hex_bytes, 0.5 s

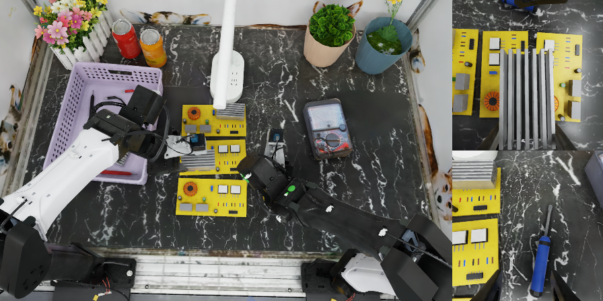R 118 829 276, -2 75 66, 100 6 -4, 49. L -89 764 260, 51 86 1, 5 -1 -100, 44. Camera 895, 2 94 35, 100 -2 0

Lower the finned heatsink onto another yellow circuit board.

8567457A0AE877A549655800800800800800800F95
